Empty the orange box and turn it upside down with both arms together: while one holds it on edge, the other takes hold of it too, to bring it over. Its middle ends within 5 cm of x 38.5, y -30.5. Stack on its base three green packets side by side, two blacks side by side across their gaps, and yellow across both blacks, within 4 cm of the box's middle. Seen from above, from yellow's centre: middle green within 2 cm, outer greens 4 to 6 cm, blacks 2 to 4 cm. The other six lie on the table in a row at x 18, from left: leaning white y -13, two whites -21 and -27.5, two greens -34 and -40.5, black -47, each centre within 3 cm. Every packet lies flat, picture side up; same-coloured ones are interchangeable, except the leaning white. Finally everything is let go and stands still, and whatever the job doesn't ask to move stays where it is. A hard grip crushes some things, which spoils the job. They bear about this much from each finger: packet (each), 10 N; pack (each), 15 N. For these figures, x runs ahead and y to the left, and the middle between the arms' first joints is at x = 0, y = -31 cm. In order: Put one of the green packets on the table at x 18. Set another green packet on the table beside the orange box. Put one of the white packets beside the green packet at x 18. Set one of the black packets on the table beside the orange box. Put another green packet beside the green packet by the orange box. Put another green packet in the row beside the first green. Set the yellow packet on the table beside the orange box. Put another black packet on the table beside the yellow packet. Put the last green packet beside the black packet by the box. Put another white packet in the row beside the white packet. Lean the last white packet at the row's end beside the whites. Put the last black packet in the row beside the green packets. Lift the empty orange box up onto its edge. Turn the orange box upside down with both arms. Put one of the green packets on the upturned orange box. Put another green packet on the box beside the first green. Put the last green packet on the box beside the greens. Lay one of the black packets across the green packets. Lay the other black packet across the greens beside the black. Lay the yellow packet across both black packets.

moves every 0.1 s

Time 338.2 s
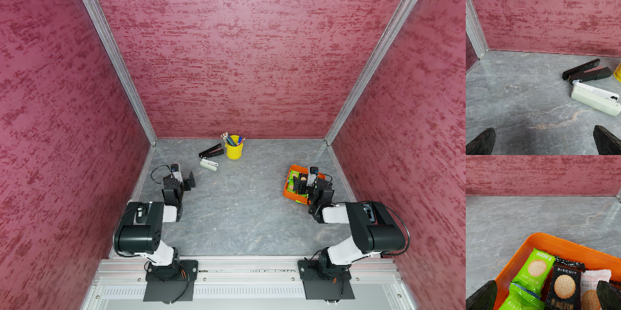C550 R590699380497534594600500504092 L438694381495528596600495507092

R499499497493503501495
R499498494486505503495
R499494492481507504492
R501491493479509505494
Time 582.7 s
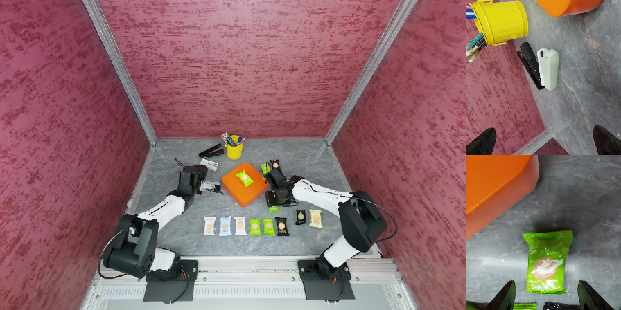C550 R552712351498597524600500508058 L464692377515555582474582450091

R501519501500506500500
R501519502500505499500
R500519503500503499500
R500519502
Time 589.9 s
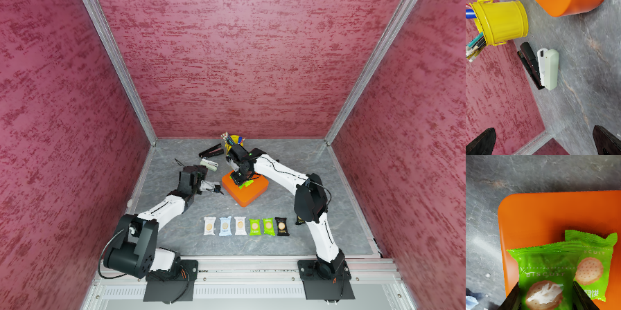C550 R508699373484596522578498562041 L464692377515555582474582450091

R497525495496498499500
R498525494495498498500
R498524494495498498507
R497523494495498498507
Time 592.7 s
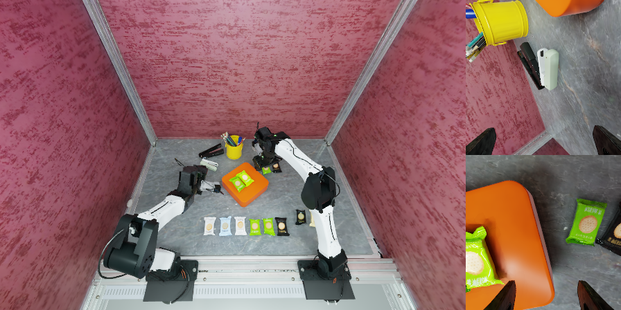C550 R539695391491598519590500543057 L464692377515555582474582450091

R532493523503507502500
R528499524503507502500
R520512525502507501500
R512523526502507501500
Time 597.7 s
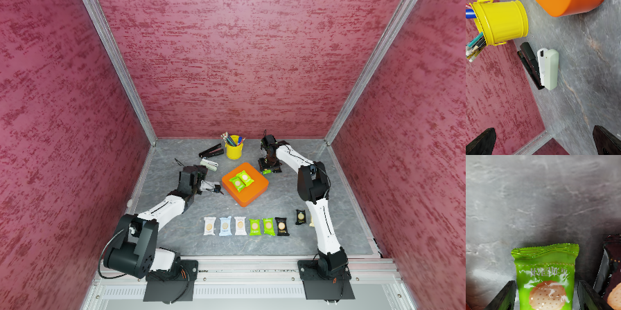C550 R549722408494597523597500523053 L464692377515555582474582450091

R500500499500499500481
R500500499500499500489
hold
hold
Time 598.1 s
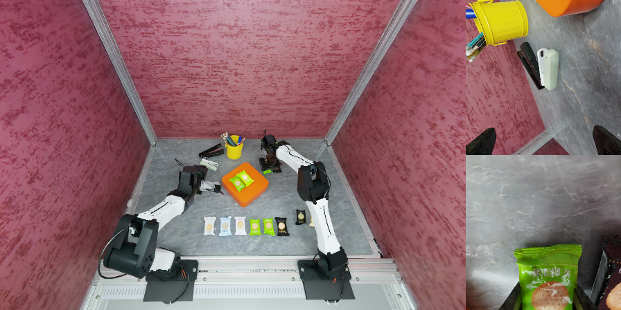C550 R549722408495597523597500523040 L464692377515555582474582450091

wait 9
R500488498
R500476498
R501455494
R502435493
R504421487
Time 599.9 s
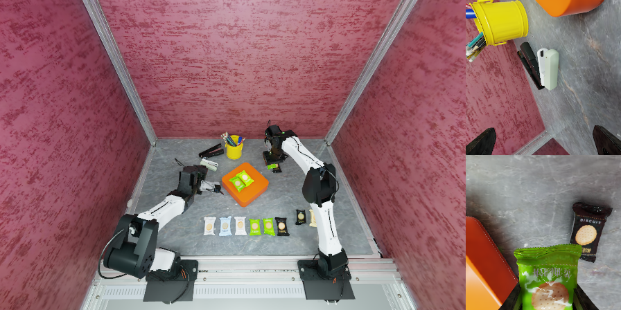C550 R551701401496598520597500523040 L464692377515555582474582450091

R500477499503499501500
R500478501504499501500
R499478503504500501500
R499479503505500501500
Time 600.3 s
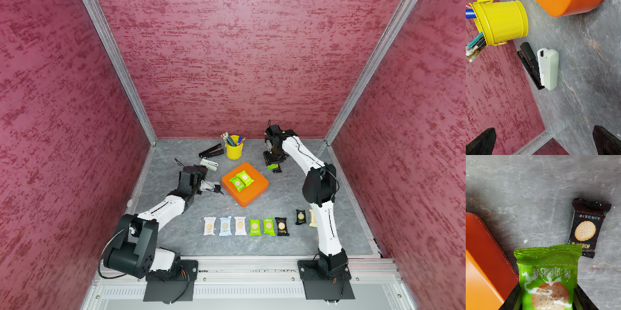C550 R552699401496598520597500523040 L464692377515555582474582450091

R499481503504500501500
R500488501
R500494501
hold
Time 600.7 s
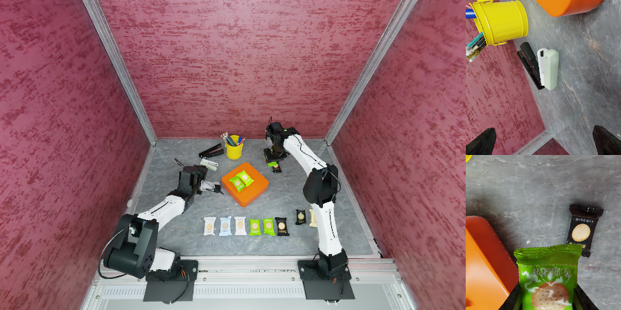C550 R551696401495597522597500523040 L464692377515555582474582450091

hold
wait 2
R493489490501492500500
R485479480500484500500
R474479474500480500500
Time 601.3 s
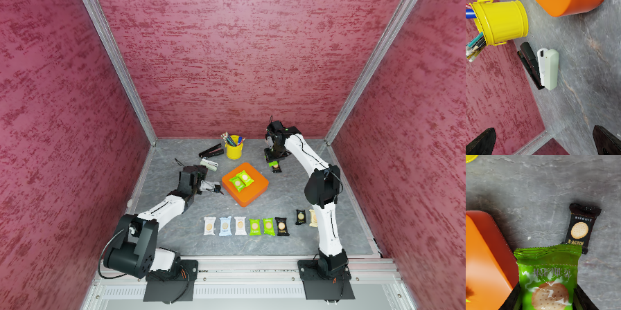C550 R551691399494597524596499529040 L464692377515555582474582450091

R463487473499479500500
R460500474497480500500
R459512477496481499500
R460515479496482499500
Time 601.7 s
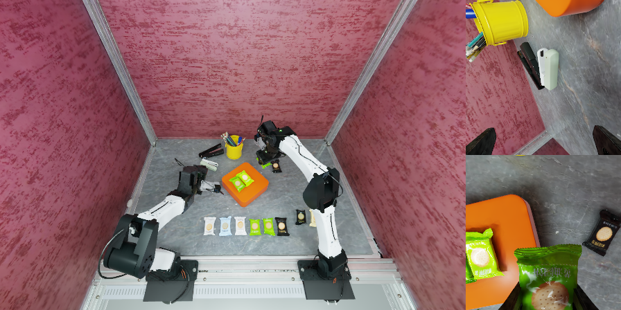C550 R539686393489596524589499546040 L464692377515555582474582450091

R464516483496484499500
R468526488496485499500
R473535493497486500500
R482537498497489499500
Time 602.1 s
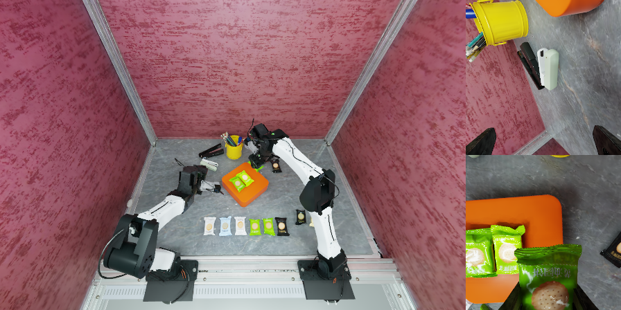C550 R529688388485596522580499560040 L464692377515555582474582450091

R489543500496493499500
R492541502497496499500
R493542501497497500500
R493540500496498500500
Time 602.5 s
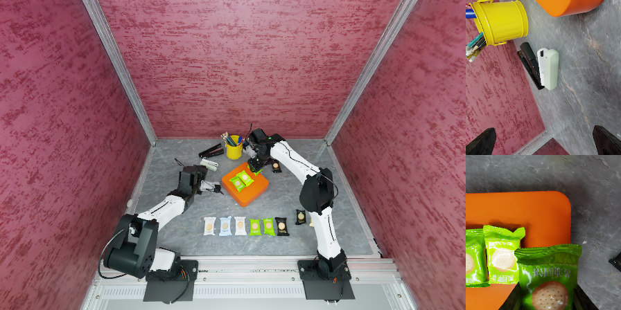C550 R529695388485597520578499562040 L464692377515555582474582450091

R493531501497498500500
R492526502
R494528500497498500500
R495531498496498499500
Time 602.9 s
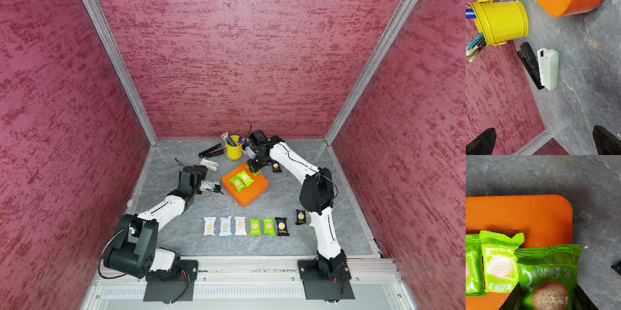C550 R528697389484596521578499562040 L464692377515555582474582450091

R496533497496498499500
R495532497496498499500
R495532497496499499500
R495528498497499499500
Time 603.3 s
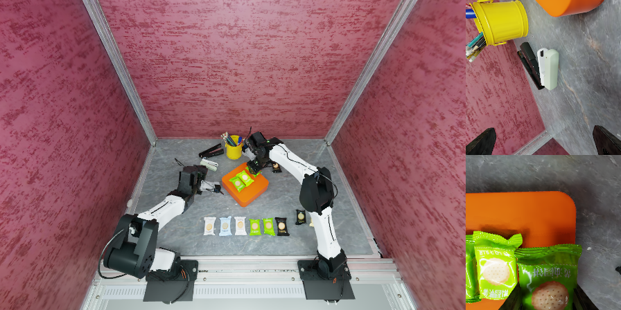C550 R528699389484596521578499563040 L464692377515555582474582450091

R495526498497499499500
R496524497496499499500
R497523497496499499500
R497523497496499499507
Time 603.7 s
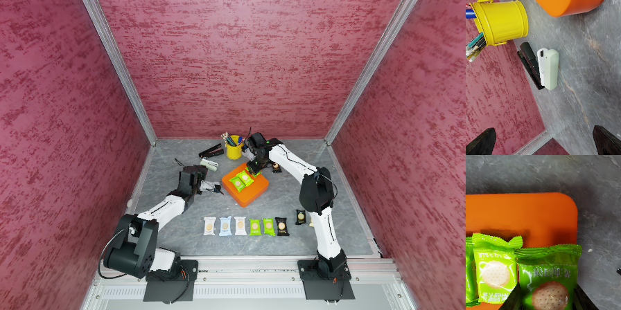C550 R527700389484596521578499563041 L464692377515555582474582450091

R497523497496499499507
R497522496496499499505
R498519496496499499500
R499512497
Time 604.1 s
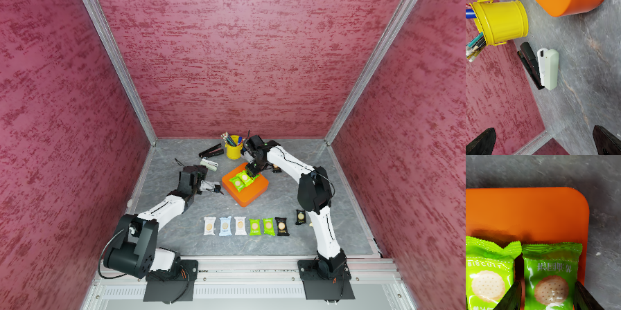C550 R527705388485597518577500563046 L464692377515555582474582450091

R500504499
hold
R500498500
R500498500
R500498500
R501498500
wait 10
R500498500
R500498500
R500498500
R500498500
R500498500
R500498500
hold
hold
hold
hold
R500486500
R500473500
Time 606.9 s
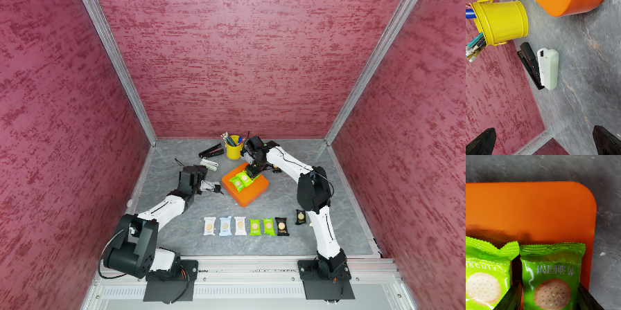C550 R527706388485597517577501564046 L464692377515555582474582450091

R511456505501507500500
R520444511502514500500
R534459511500517500508
R547477512498518499508
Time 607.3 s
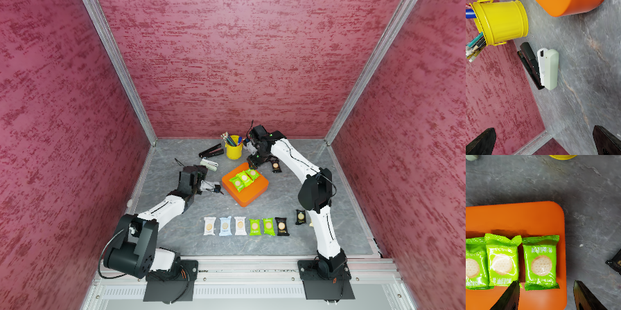C550 R530690391483596521582501557052 L464692377515555582474582450091

R542496506496514497505
R539502508497513497505
R537502510499512498500
R531501509500511499500
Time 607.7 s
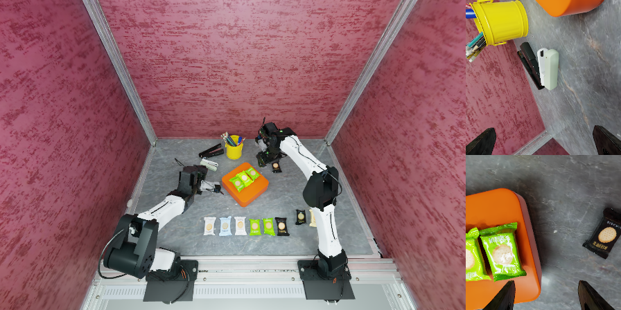C550 R543691394489597519588501547058 L464692377515555582474582450091

R532505514501512499500
R534508521502514500500
R534512525503514500500
R531522527502515500500
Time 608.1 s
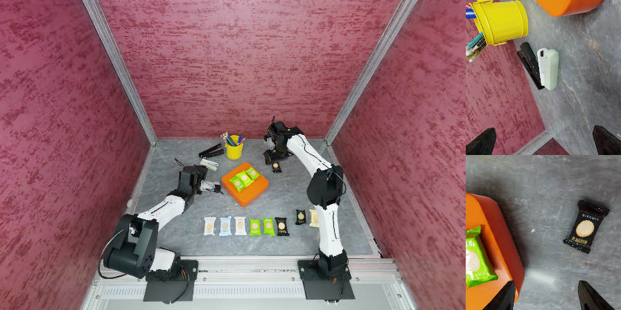C550 R551693398490597520593502537058 L464692377515555582474582450091

R527532527501514499500
R522540526500514499500
R515540520499511498500
R514538518498510498500
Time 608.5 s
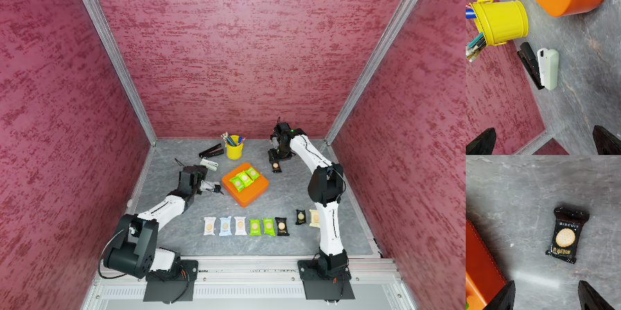C550 R559699404492597523597502526058 L464692377515555582474582450091

R512532517499509498500
R513530517500508499500
R513526517501508499500
R512522516501507499500
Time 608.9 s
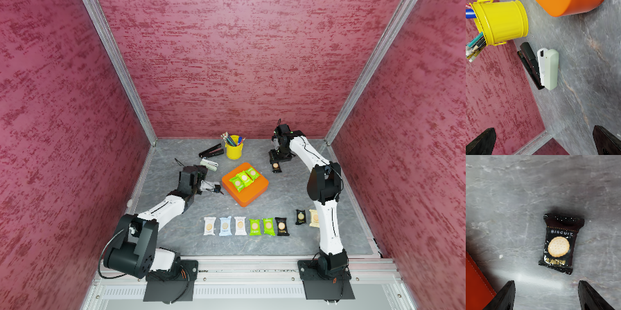C550 R561704407493597524598502521058 L464692377515555582474582450091

R510523513500506498500
R509525511499506498500
R508524511499506498500
R509521512499506498500
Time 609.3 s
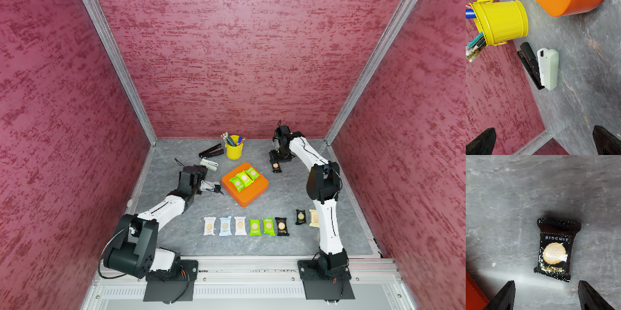C550 R562707409494597523598502518058 L464692377515555582474582450091

R510519512500506498500
R508516511500505498500
R507513509500504499500
R506513508500503499500
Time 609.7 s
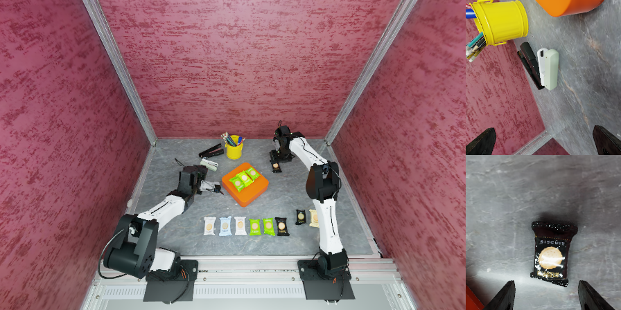C550 R563709410495597523599501516058 L464692377515555582474582450091

R505512508500503499500
R505513508500503499500
R504513507500503499500
R504511506
R504506504
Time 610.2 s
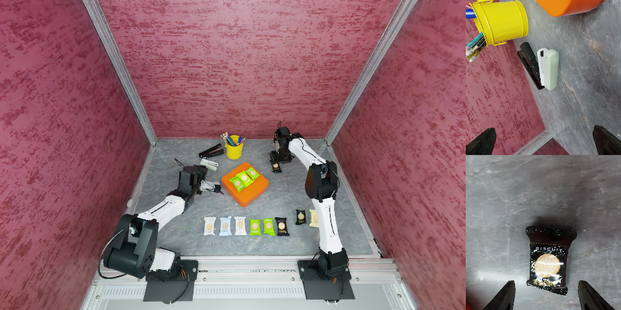C550 R564712411496597522599501514058 L464692377515555582474582450091

R502500503
R501497502
R500498501
hold
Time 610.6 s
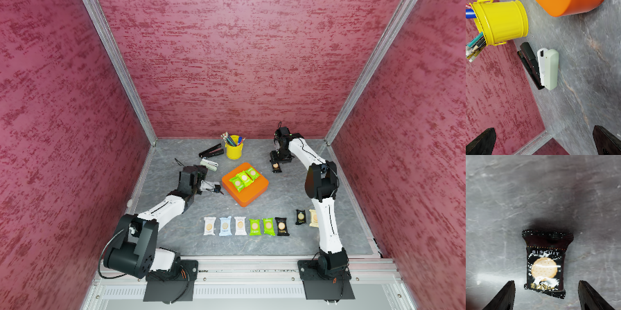C550 R565712412497597523599500513058 L464692377515555582474582450091

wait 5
R499507500
R499513500
R499518500
R500519497
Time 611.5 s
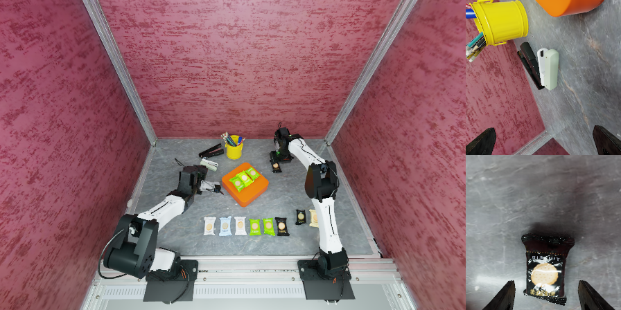C550 R565713413496597524599501513058 L464692377515555582474582450091

R500518497
R499517498
R500518497
R500519496
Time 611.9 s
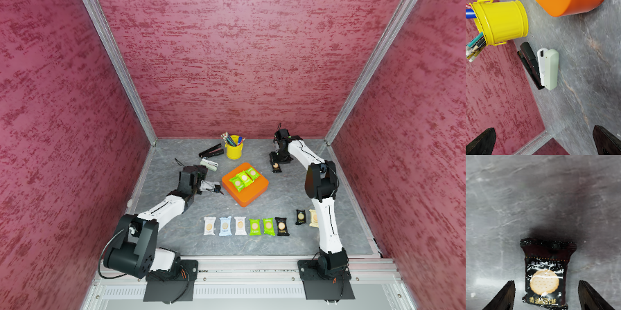C550 R564716413496597526599501513058 L464692377515555582474582450091

R500522495497499499500
R500522495497499499500
R500519496
R500517494497499499500
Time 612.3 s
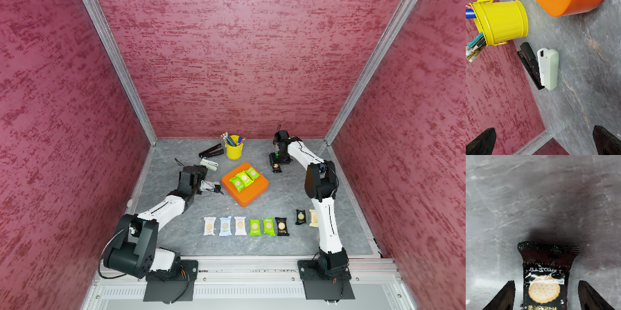C550 R564718413496596526599501513058 L464692377515555582474582450091

R500515494497499499500
R500514493497499499500
R500513494497499499500
R500513494497499499500
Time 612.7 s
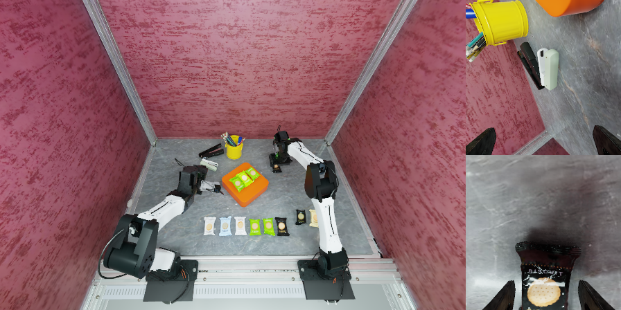C550 R565719413496597525599500513058 L464692377515555582474582450091

R500510495497499499500
R500508496
R500505497
R500502498
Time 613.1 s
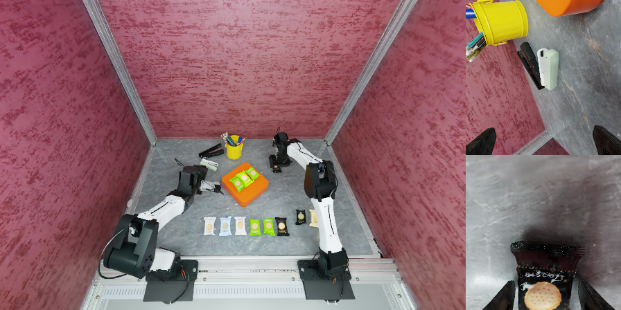C550 R565721412497597524599500513058 L464692377515555582474582450091

hold
hold
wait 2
R500500499500500500481
R500500499500500500481
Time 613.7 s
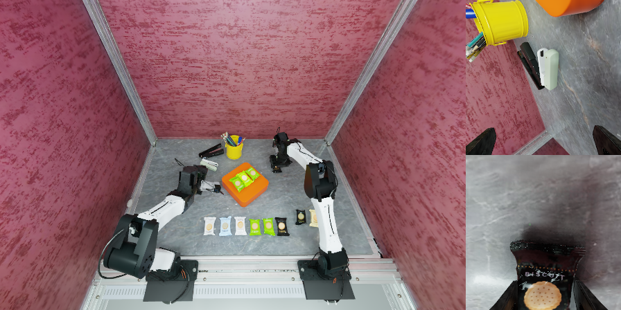C550 R565722412497597523599500513050 L464692377515555582474582450091

R500500499500500500489
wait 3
R500487500
R500475500
R501454496
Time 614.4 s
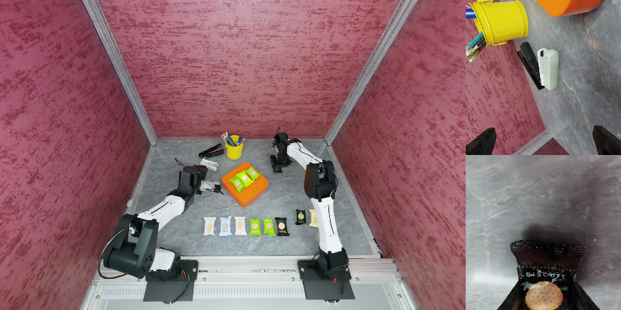C550 R565721411497598522599500513041 L464692377515555582474582450091

R501435494
R502424487
R504416478503500501500
R503428482504500501500
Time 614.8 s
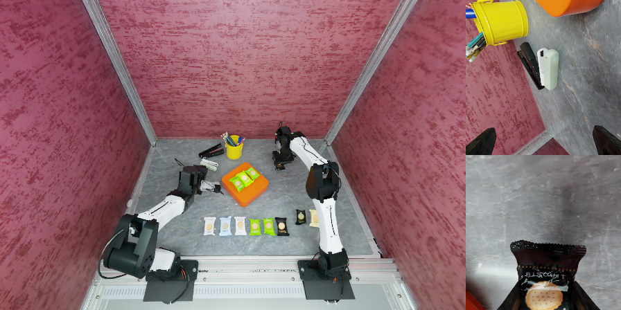C550 R566709407498598518599500513041 L464692377515555582474582450091

R501445491505500501500
R499465498505500501500
R500479499503500501500
R500480501504500501500
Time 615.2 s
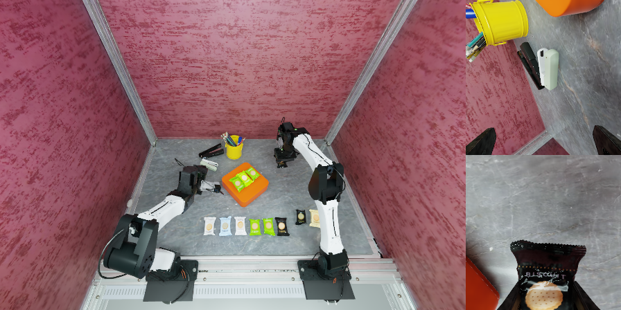C550 R566700405498598519599500513041 L464692377515555582474582450091

R499480502504500501500
R499480502505500501500
R499480503505500501500
R499484503504500501500
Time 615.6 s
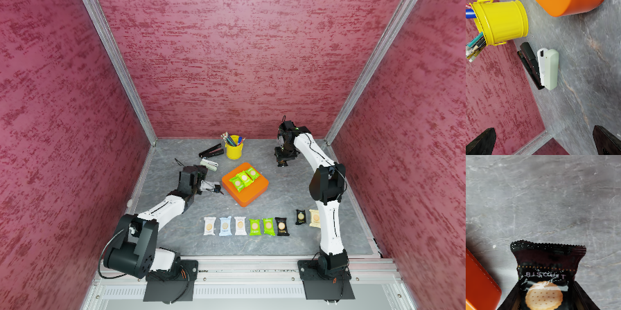C550 R566696405497598522599500513041 L464692377515555582474582450091

R499492503
hold
R500505499
R500505499
R500505500
R500505500
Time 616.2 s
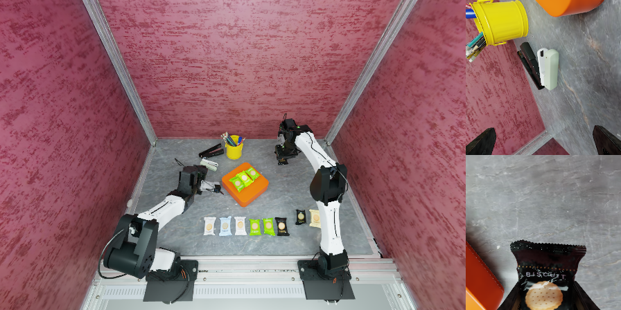C550 R566694405497597524599500513041 L464692377515555582474582450091

R500505500
R500505500
R500505500
R500504500
R500504500
R500504500
R500504500
R500504500
R500504500
R499504500
R487499493500496500500
R475494486500493500500
R466488480500490500500
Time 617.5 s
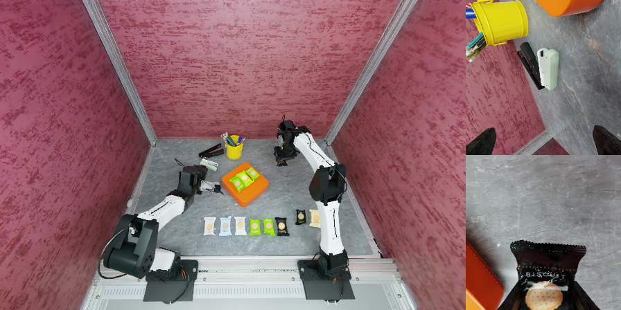C550 R563696403497598521599500516041 L464692377515555582474582450091

R469483483501491500500
R469476482503490501500
R471473479503490501500
R469470476504489501500
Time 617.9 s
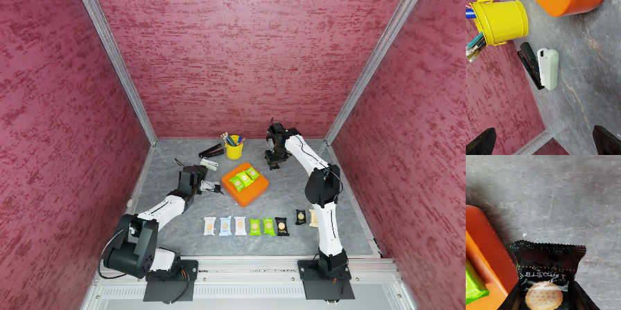C550 R552696398495598520596499527041 L464692377515555582474582450091

R466472475504489502500
R460476473503488502500
R460480475502488502500
R461483476502488502500
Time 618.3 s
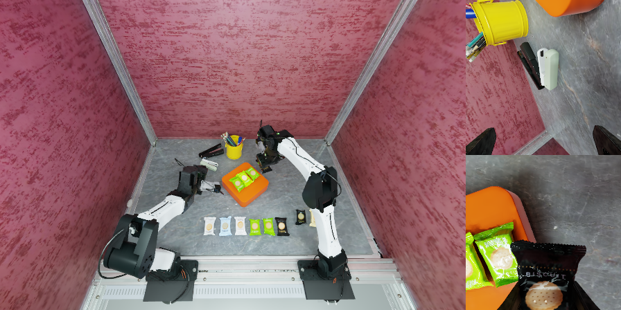C550 R540693391492598520592499539041 L464692377515555582474582450091

R462483476502488502500
R462483476502488502500
R461483476502489502500
R461482476502490502500
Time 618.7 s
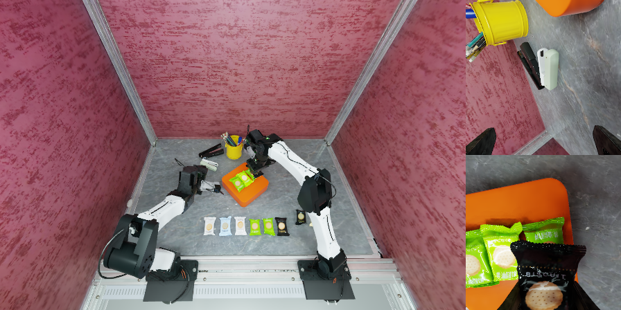C550 R527693384490598518586499551041 L464692377515555582474582450091

R461482478502491503500
R461488479502489503500
R465496480501489502500
R473502484500491501500
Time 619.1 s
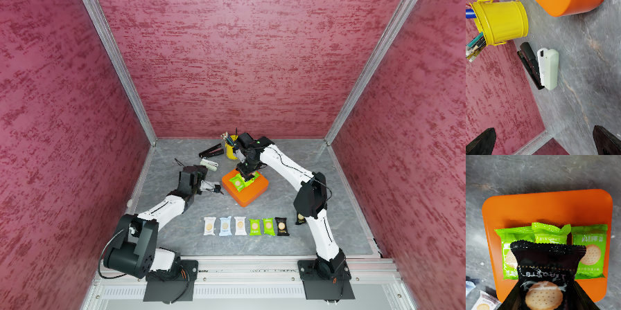C550 R515690377487597519580499560041 L464692377515555582474582450091

R483510491500494501500
R491515497500497501500
R495517500
R497516500
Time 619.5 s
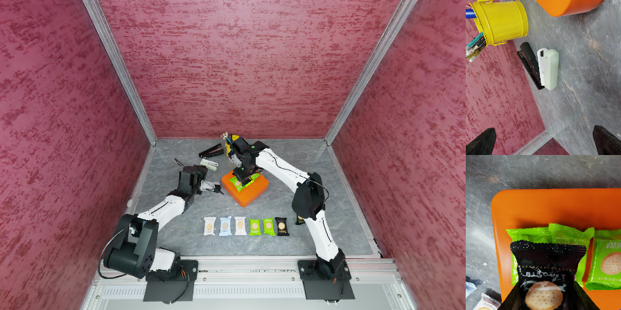C550 R512695375487598517577499564041 L464692377515555582474582450091

R496509501
R497506501
R497503501
R498503501
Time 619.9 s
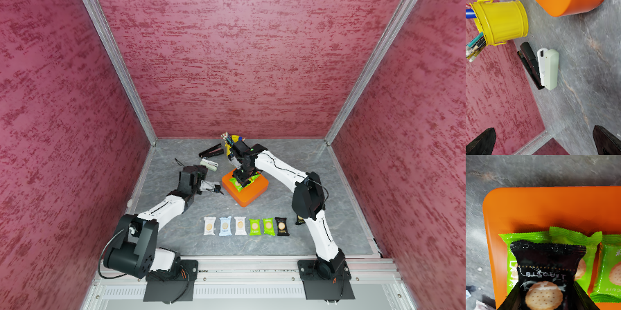C550 R512699375487598517577499564041 L464692377515555582474582450091

R498502501
R498502500
R498503500
hold
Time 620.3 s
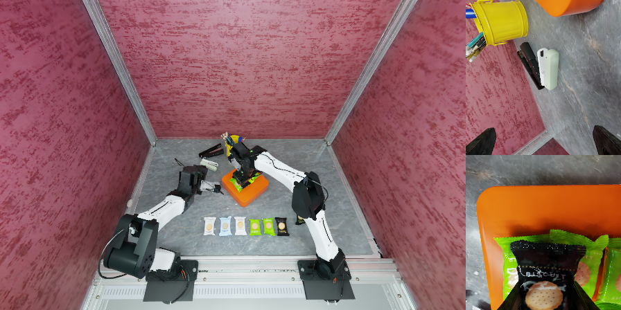C550 R512702375487598517577499564041 L464692377515555582474582450091

R498497500
R498495500
R499495499
R500495499501500502507
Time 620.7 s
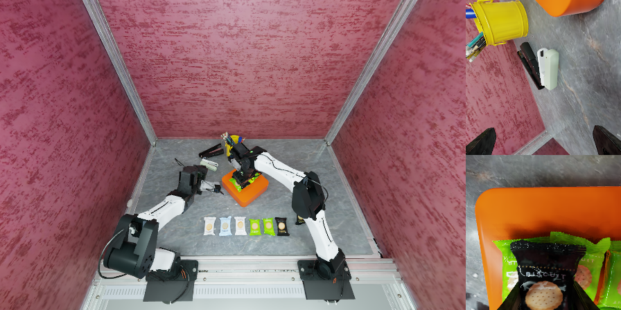C550 R512703376487598518577499564041 L464692377515555582474582450091

R500494499501500502507
R499493499500500501505
R499492499
R500492499
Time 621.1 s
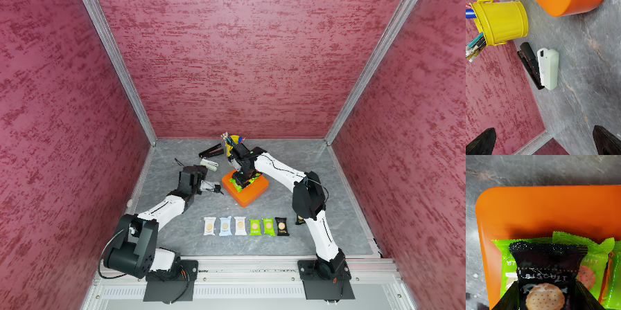C550 R512703375486597517577500564048 L464692377515555582474582450091

R500492500
R500493500
R499493501
R499495501
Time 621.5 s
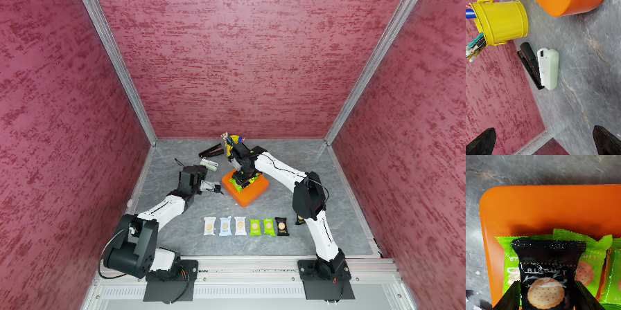C550 R512702375486597517577500564048 L464692377515555582474582450091

R500497501
hold
hold
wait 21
R500487500
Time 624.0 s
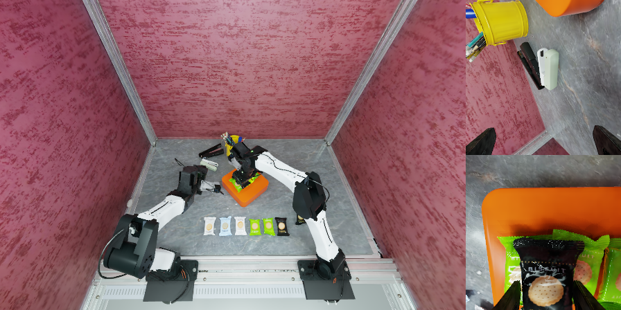C550 R512701375485597517577500564048 L464692377515555582474582450091

R500475500
R503461498501504500507
R507455496500509500507
R524469486498513499506
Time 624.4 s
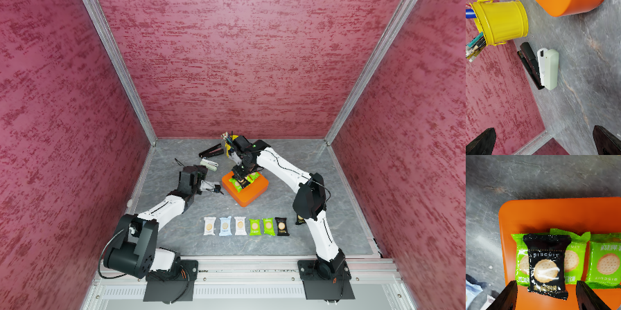C550 R511692376484597520578500562054 L464692377515555582474582450091

R537479480497515498500
R542487477498514498500
R542492481499514499500
R540496485500515499500
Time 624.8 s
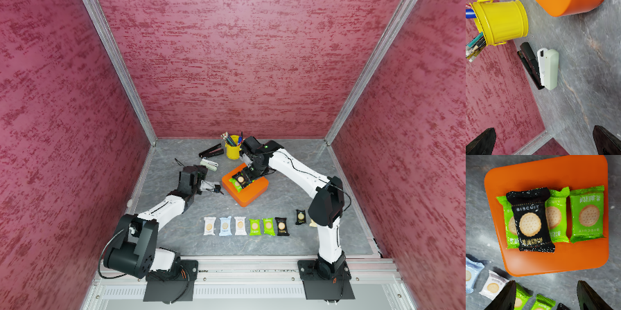C550 R524685367488597519586501551056 L464692377515555582474582450091

R539499485501514500500
R538499485502514500500
R538498485502514501500
R537497486503514501500
